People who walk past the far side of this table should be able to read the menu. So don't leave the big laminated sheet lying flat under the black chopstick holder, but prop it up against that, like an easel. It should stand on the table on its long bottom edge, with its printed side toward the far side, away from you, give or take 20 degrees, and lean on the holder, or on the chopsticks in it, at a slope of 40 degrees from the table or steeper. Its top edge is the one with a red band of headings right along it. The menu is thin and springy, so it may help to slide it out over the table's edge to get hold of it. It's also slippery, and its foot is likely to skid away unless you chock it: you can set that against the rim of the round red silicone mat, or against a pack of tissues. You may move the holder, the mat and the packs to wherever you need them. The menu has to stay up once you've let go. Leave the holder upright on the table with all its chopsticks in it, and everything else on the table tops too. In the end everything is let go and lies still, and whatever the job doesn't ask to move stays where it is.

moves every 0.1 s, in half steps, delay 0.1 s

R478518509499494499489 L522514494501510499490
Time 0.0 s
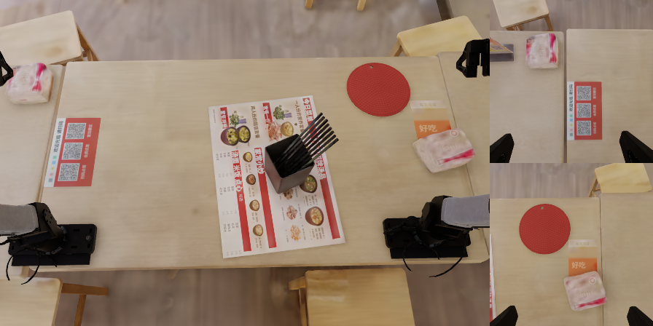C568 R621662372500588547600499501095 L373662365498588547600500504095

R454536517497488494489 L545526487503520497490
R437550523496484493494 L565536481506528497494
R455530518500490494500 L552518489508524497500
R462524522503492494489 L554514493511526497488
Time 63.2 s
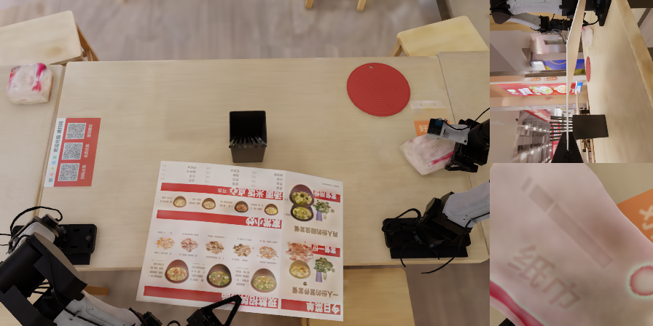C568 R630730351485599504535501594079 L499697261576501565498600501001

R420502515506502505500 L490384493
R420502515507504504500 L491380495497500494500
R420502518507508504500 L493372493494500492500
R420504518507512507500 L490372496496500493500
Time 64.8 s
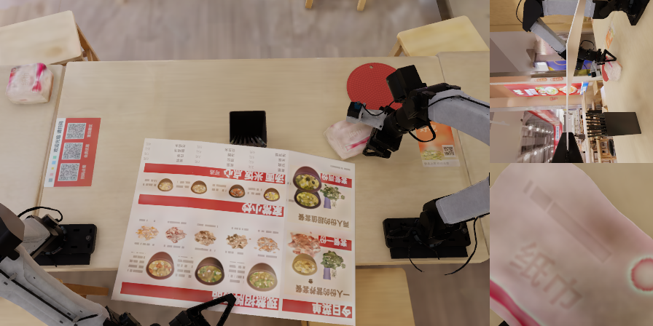C568 R582731362474596508542504591079 L497669260576500565500600501001

R421492563514514511500 L501506499
R418492566517510511500 L501510499
R417490567517508511500 L501510499
R420490567517508511500 L501510499
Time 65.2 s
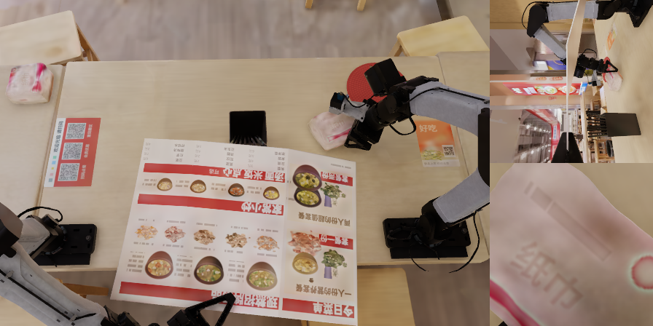C568 R570732368471595510544504590079 L497668261576500565501600499001

R417490567516504512500 L501508499
R417490567516502512500 L501508499
R418490563514500511500 L501506499
R413488561514496511500 L501506499
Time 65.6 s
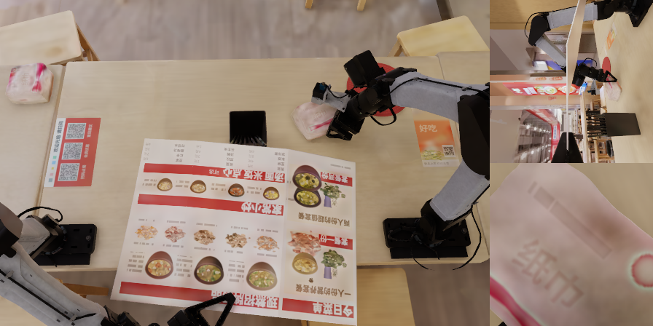C568 R559732375468594512544503590079 L497668261576500565501600499001

R410488558515494514500 L501506499
R414490553513494512500 L501506499
R411492548513492512500 L501506499
R407490547513490512500 L501506499
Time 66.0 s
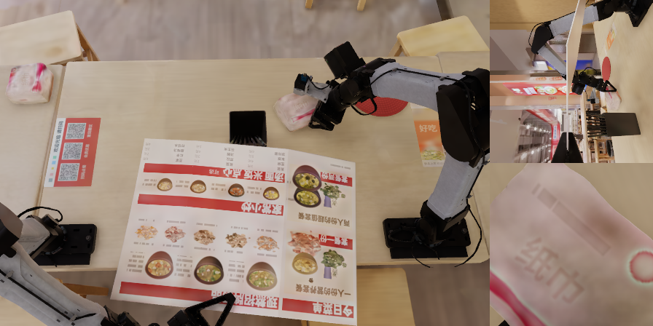C568 R548732382464593513540502592079 L497668261576500565500600500001

R409490544512490514500 L501506499
R408490539512492514500 L500506500
R406492535510492512500 L500504500
R419492528509494511500 L500504500
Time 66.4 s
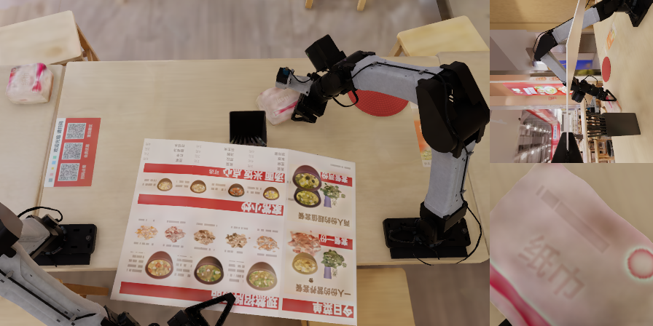C568 R535731388460591513534501594079 L497668261576500565500600500001

R421492525509496511500 L500504500
R426492521507500513500 L500504500
R433494519507502510500 L500504500
R441494516507504510500 L500504500
